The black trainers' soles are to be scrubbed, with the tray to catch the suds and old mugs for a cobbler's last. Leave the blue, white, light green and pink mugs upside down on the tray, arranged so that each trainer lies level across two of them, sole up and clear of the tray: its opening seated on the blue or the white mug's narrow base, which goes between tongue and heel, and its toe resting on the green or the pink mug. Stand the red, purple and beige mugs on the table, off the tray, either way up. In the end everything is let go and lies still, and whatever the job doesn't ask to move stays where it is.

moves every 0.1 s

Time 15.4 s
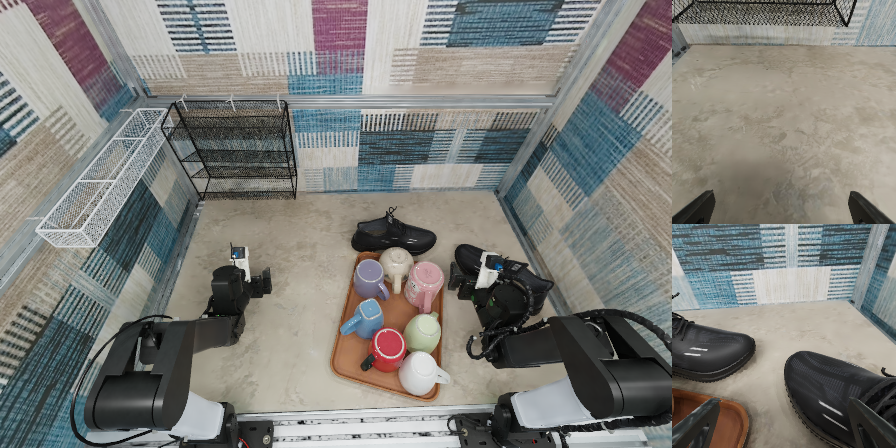C551 R590674356503520598600504496093 L437684358498549587600499503093

R500499498497500502500
R499498496494499504500
R497495494492499505500
R496493494491498507500
R492493495490497508500
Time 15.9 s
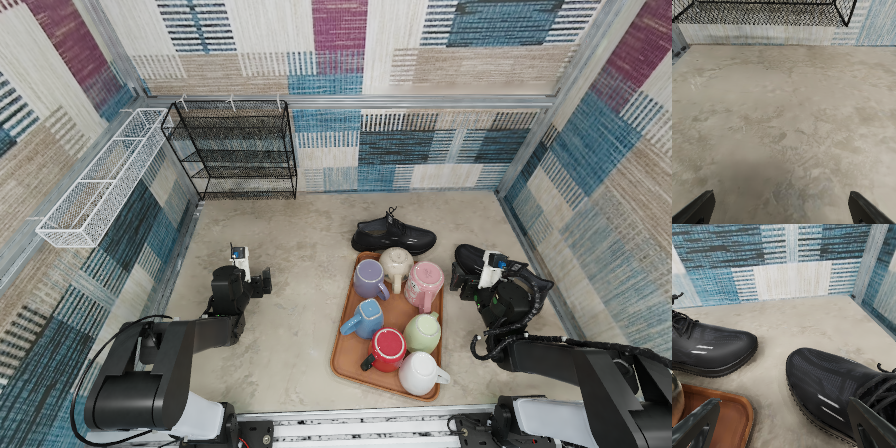C551 R590671354502526597600507496093 L437684358498549587600499503093

R488492495489496508500
R484492494489495507500
R482491494489495505500
R478495492488493503500
R477496491488492501500
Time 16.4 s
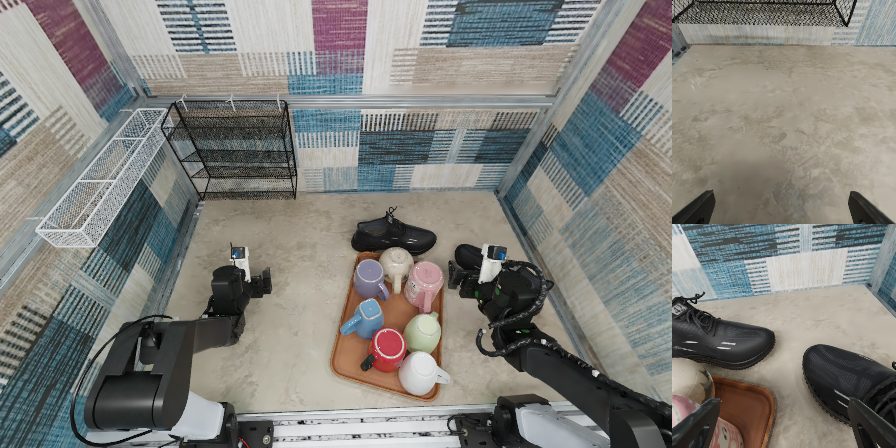C551 R585666352496534594599511500093 L437684358498549587600499503093

R476497489487491499500
R475497488487490497500
R475497486487489495500
R475497484487488494500
R475497482486486492500
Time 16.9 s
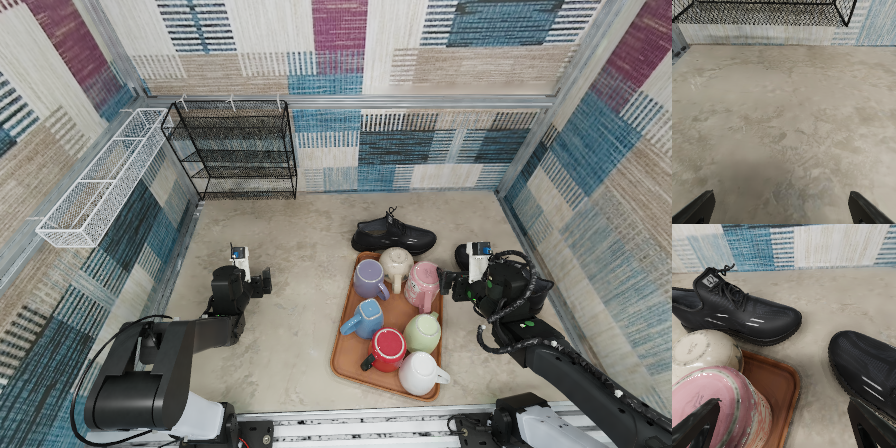C551 R576665348486548587599509511093 L437684358498549587600499503093

R474496480486485491500
R474497477486484490500
R474498475485483489500
R473499470483481487500
R472499466481479486500
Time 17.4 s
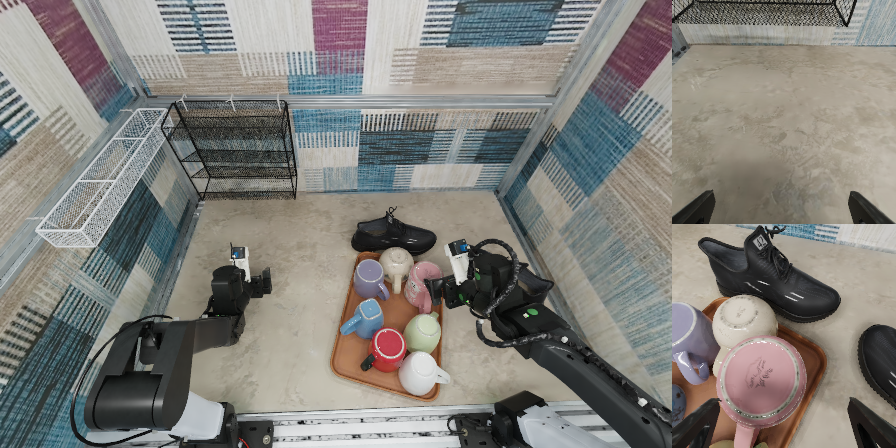C551 R565663341477564573595500530093 L437684358498549587600499503093

R470501460479476484500
R471503454476473482500
R470502446474469479500
R470501439472465477500
R465499435472461475500
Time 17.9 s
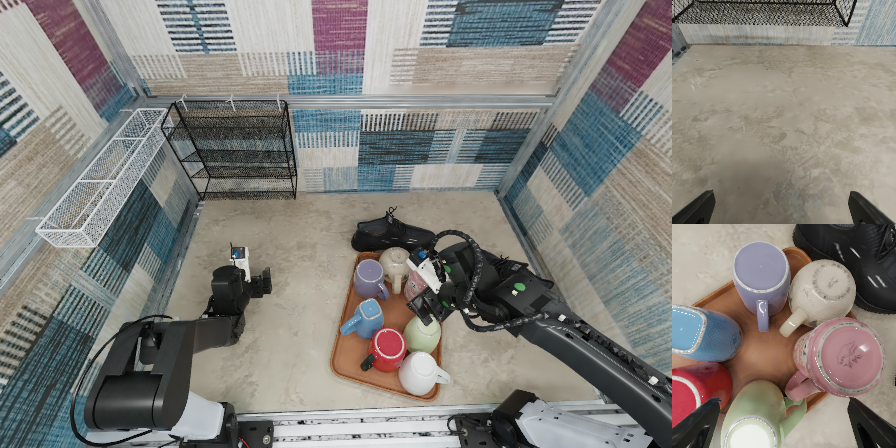C551 R548659326471586542574492567093 L437684358498549587600499503093

R463497433472458474500
R462500443478461478500
R464505452483466482500
R481519464487477486500
R494528473490486489500
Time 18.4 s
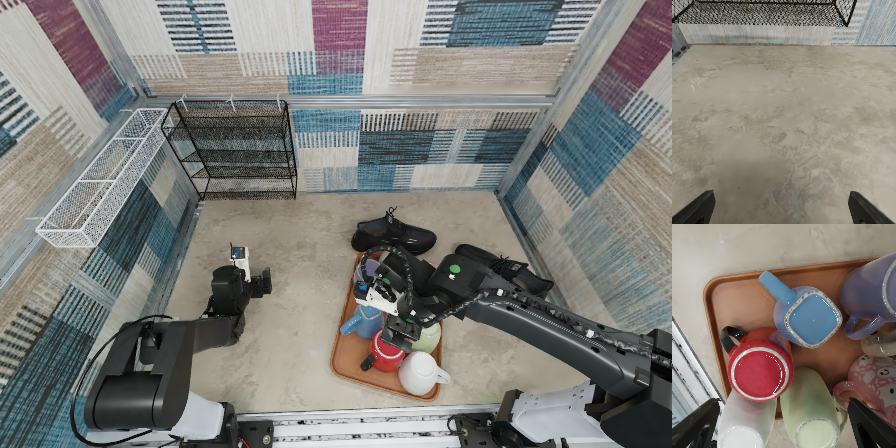C551 R529661310480597512535496594093 L437684358498549587600499503093

R505522482493493493500
R507515487494497495500
R504507491496498497500
R503505492496498498500
R503505492496498497500
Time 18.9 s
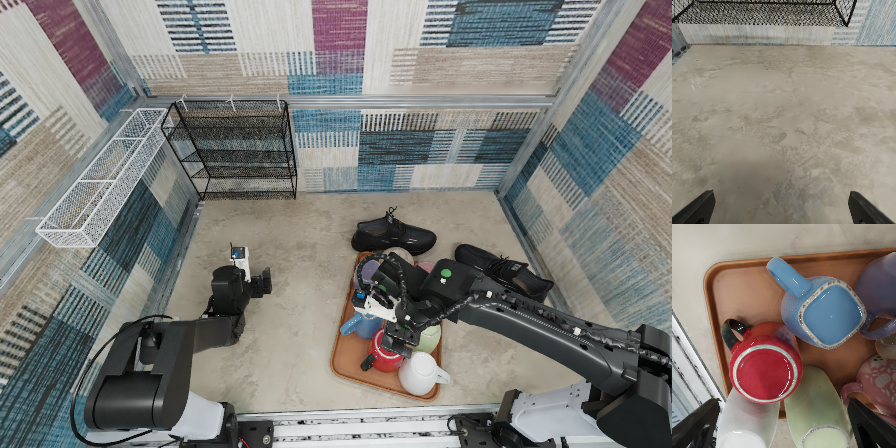C551 R530664308482598509533497594093 L437684358498549587600499503093

R504505492496498497500
R504505492496498497500
R504504493497499498500
R504503495498499498500
R503502497
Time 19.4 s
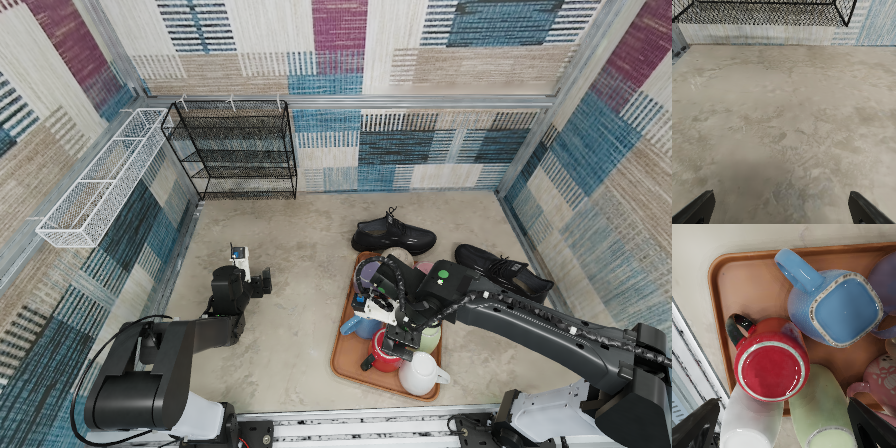C551 R531666306484599506531499595093 L437684358498549587600499503093

R502500499
hold
hold
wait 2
R498510500497500492500
R496520499494500483500
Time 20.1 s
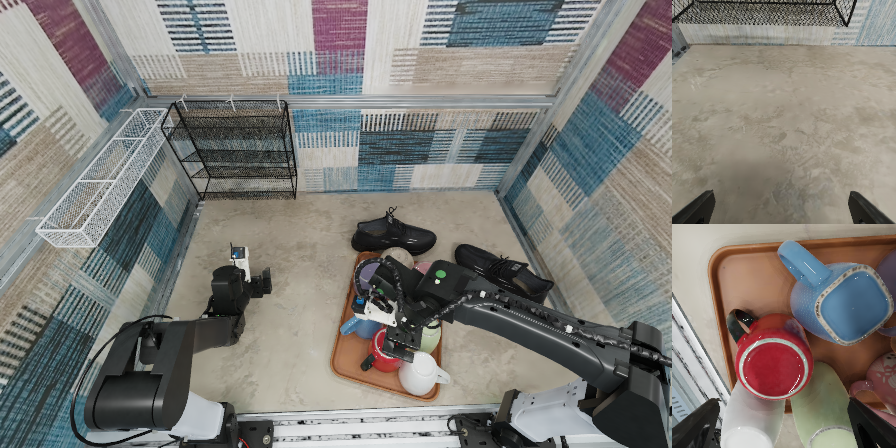C551 R531668305489599503530501595093 L437684358498549587600499503093

R494528500495500485500
R496527503499501491500
R500518505502502497500
R500515506503503499500
R501515505502503499500
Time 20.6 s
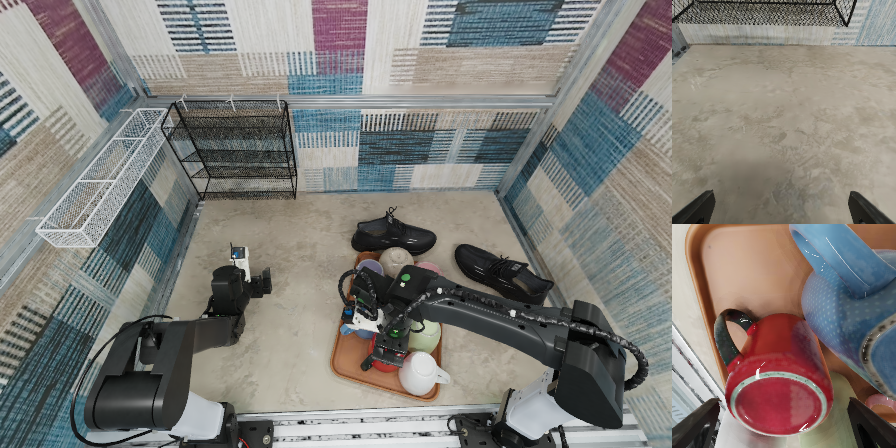C551 R530677305499600498528502596093 L437684358498549587600499503093

R503516503502503498500
R502511503502502498500
R501506504502502499500
R500503504502502499500
R501502504
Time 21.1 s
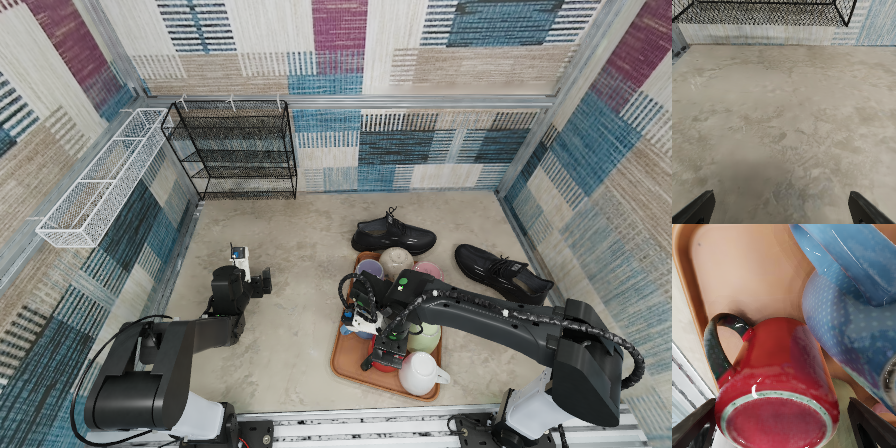C551 R530680305500600498528502596093 L437684358498549587600499503093

R502502503
R502502503
R502502502
R502502502
R501501501501501499460
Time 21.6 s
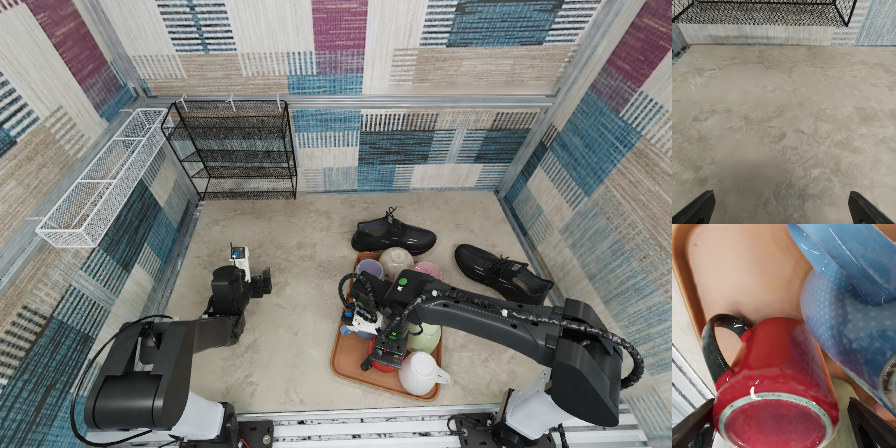C551 R530681305500600498529502596088 L437684358498549587600499503093

R501501501501501500460
R501501503501501500460
R501501503501501500460
R501501503501500500460
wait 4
R501495501
R501490500
R502487500500500499490
R503483500
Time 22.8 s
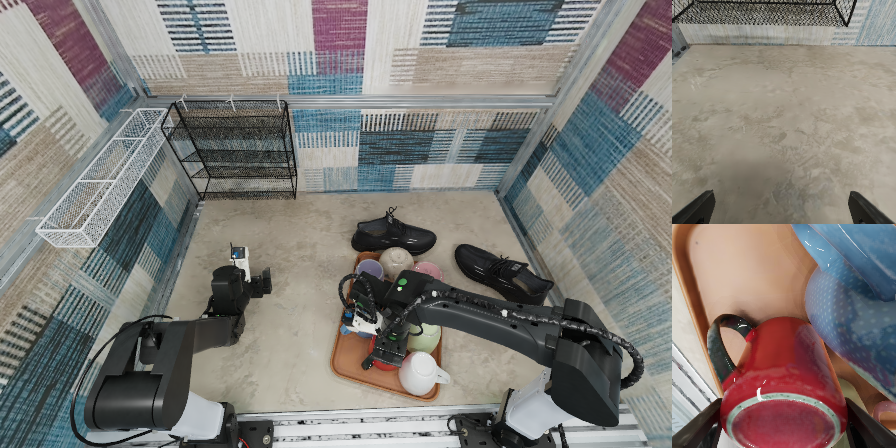C551 R530681304501600498530502595083 L437684358498549587600499503093

R502479501
R500476499
R499474498
R498473497
R497473496
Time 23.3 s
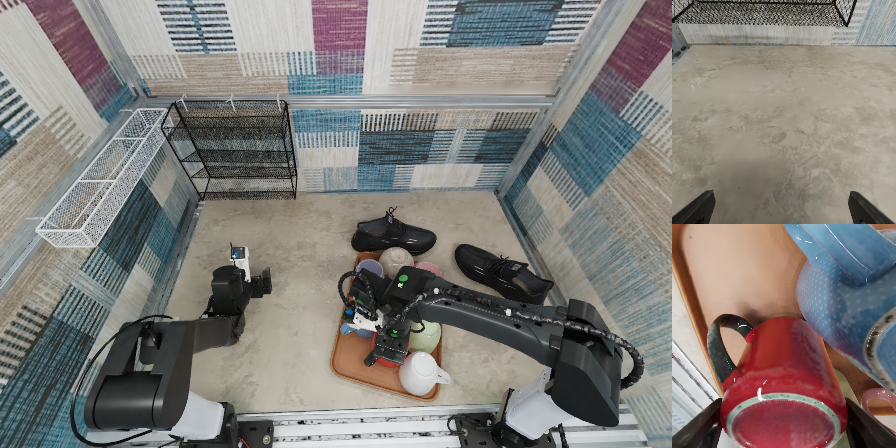C551 R531677306504600500530499595083 L437684358498549587600499503093

R497472496498500503490
R497472496498500503490
R497472496498500503490
R498471495498500503490
R498471495498500503490
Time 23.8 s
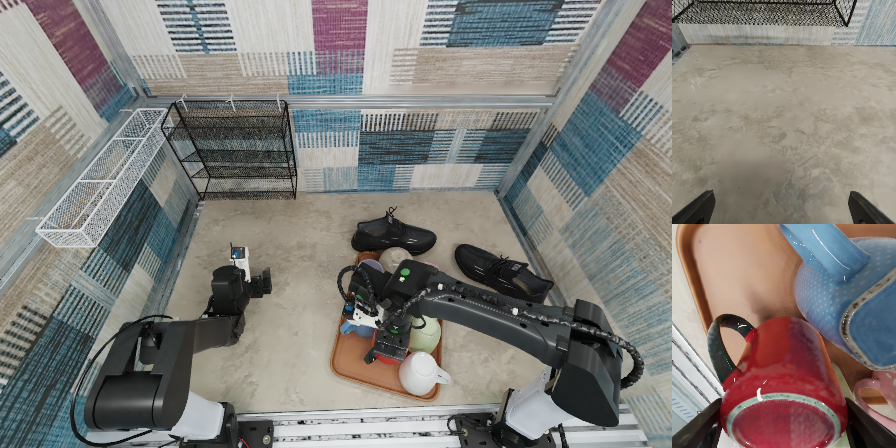C551 R531673306504600500530499595083 L437684358498549587600499503093

R498470494498500503490
R499470494498500503490
R499469494498500503490 L515503499493502498500
R500469494497500503490 L529505498486505496500
R500467493497500502490 L545502496479506495500
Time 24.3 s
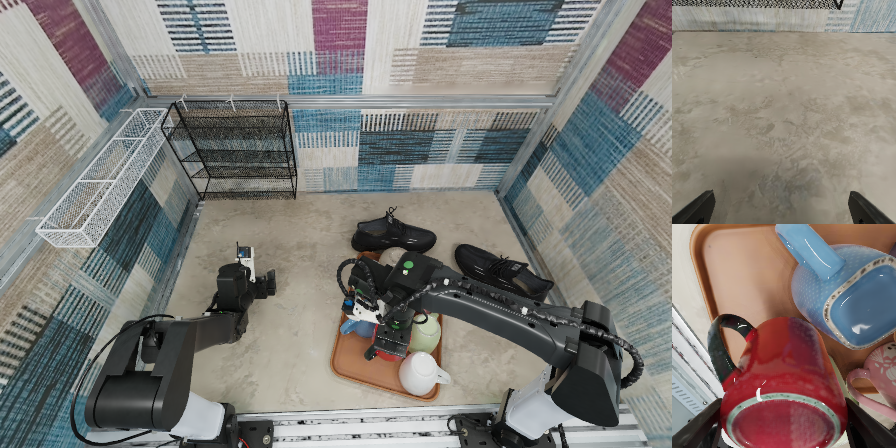C551 R531667306504600500530499595083 L442686358502556583600497499093

R501467493497500502490 L552497493475506495500
R502467491497499501490 L554491489474505496500
R505468490496500500490 L552491485473505498500
R502467491496500501490 L550489481472504501500
R499465493497501503490 L550489479472503503500
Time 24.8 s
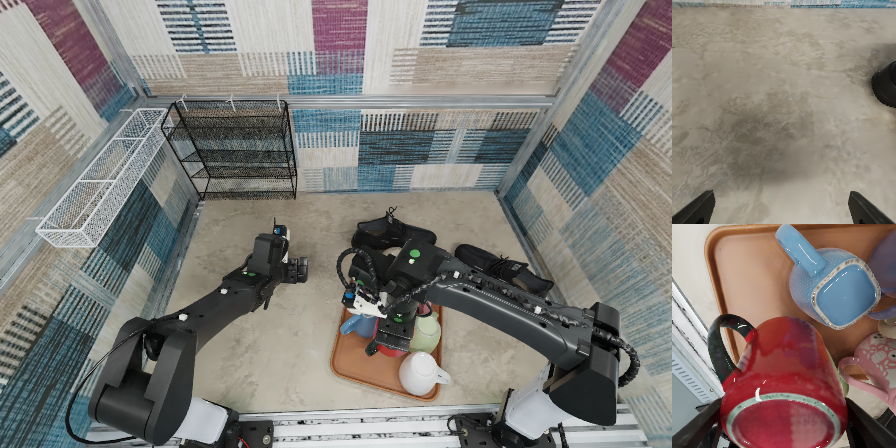C551 R531658307504600500530499595083 L468676360516573566599490487093

R505460498500507508490 L551491476472502506500
R512456501502513512490 L551491473472502508500
R538456505504524513490 L548489472474501509500
R559453509506533515490 L545487473477500510500
R576461508507540513490 L540488473480499512500
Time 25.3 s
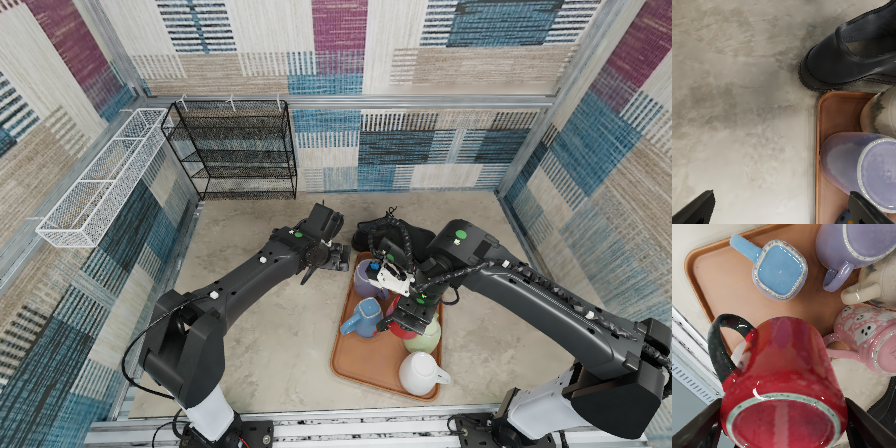C551 R543648313495600508555496583083 L496666357519587546597490480093

R580474505506543510490 L536489473482498513500
R573491504505544509490 L531492474484496514500
R565500508505545509490 L527493476486494514500
R555515512504544509490 L527499482490492512500
R547524518503542510490 L528503488494491509500
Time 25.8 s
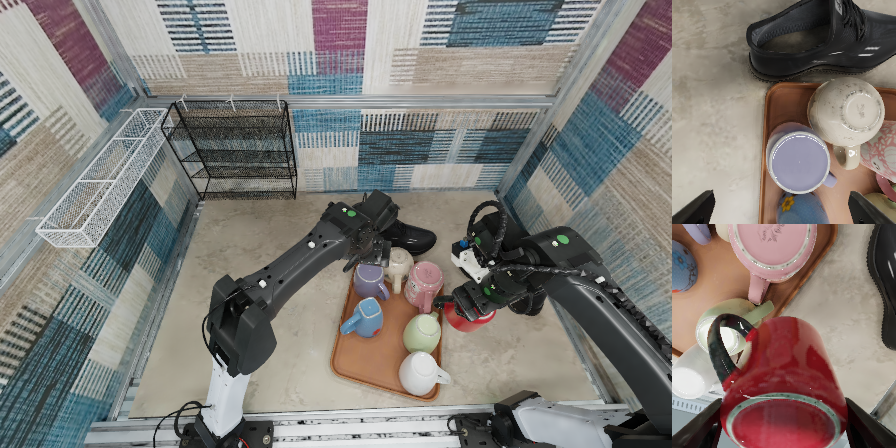C551 R576651316499599512594497533083 L518659353513592536598494480093

R540541515500538509490 L517517491495492508500
R537550513498535508490 L507527493495494508500
R525549504497526507490 L495524494496495508500
R516544500496519507490 L492515497497496507500
R504531501499510506490 L490508498498497505500
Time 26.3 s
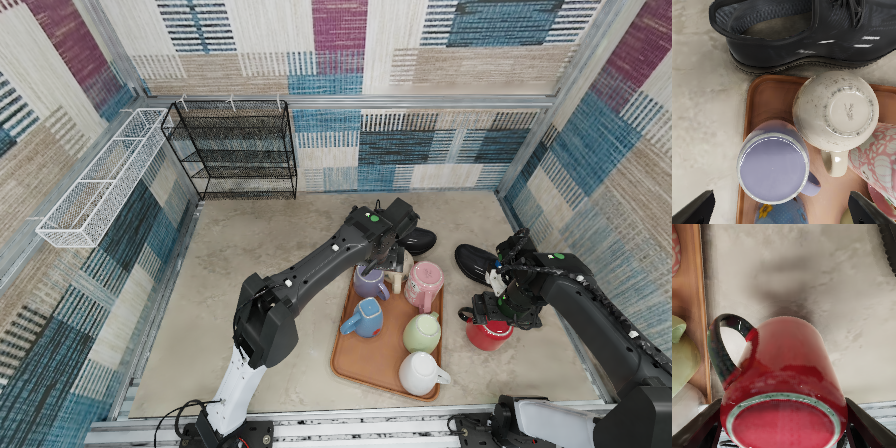C551 R593675314502600499600497491083 L524664352509594533599496484093

R497521502501505506490 L491506497498497505500
R493511501501502506490 L491506497498498505500
R492507498500501506490 L491506497498498505500
R492501499500500506490 L492506498499498505500
R492498499500500505490 L494504499499499504500
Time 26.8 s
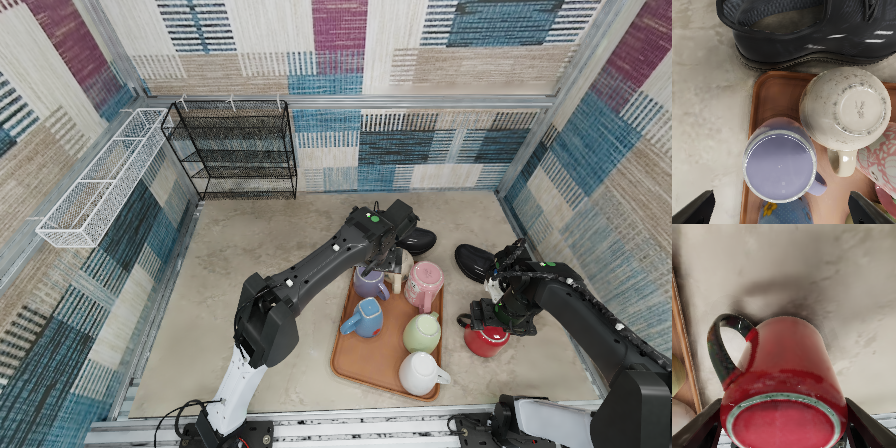C551 R594681313502600497599498488083 L522666351505594532599499486093

R492498498500500505490 L496502499
R492498498500500505490
R492498498500500505490 L500498500
R492498498500500505490 L501497501
R492498498500500505490 L501497501
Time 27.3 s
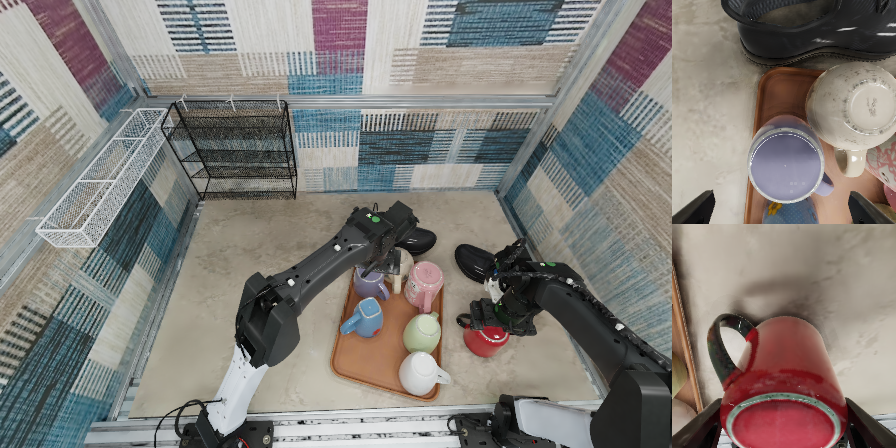C551 R593681313500600498599499488083 L521666351503595532599501486093

R493498498500500504490 L502498501
R495497499500500503514 L501499500
R497497499500500502510
R499497499500500501510
R501497500
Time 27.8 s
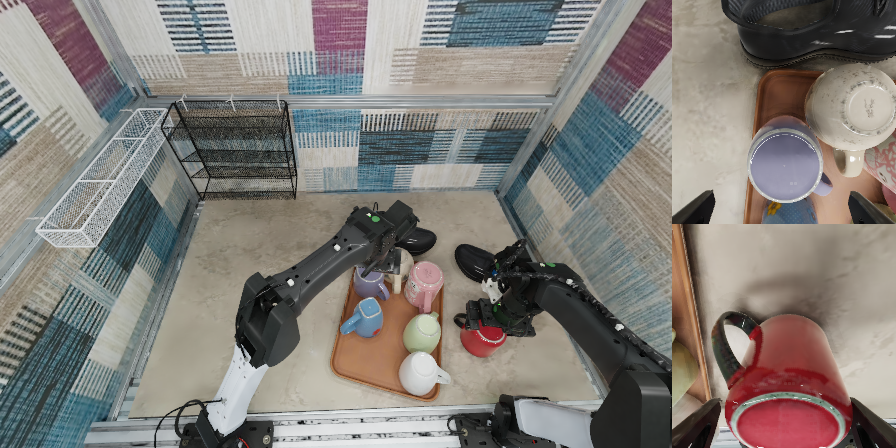C551 R591681313496600497599504488092 L521666351503595532599501486093

R502497500
R502497501
R502498502
R502498502
R502498503
R502498502
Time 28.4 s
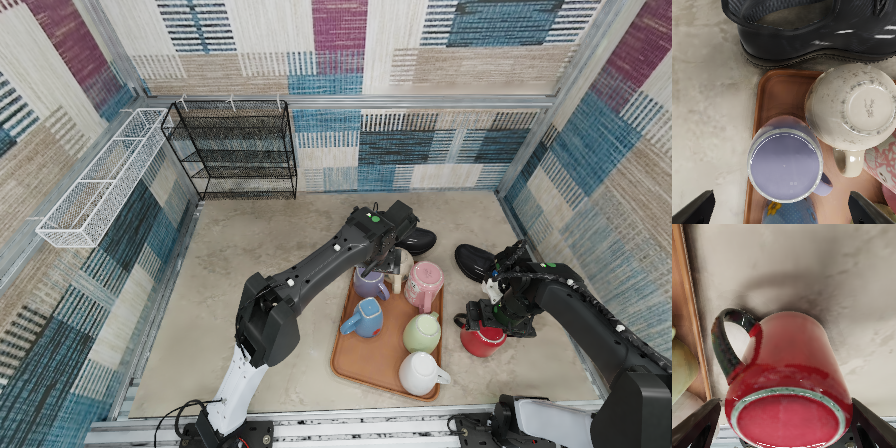C551 R591681313496600497599504488092 L521666351503595532599501486093

R502499502
R501499501
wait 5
R500492499 L502509502501500498500
R500485497498500500500 L505518504502500497500
R502473493497499499500 L504523504502500497500
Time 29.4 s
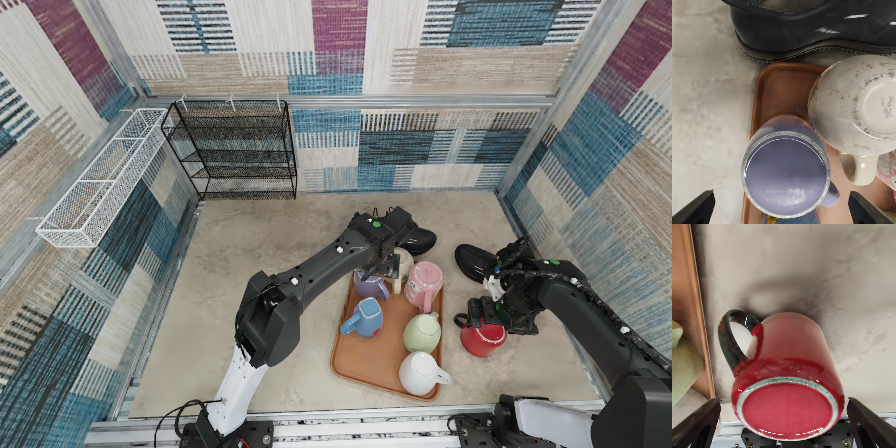C551 R591677313496600498599503488092 L521673351502595531599502486093

R503466488495499497500 L506515507503500496500
R502460493500498496500 L507507509504500495500
R500456500506497496500 L506503509504500495500
R499470500505497497500 L503505506502500496500
R499486498 L499506504
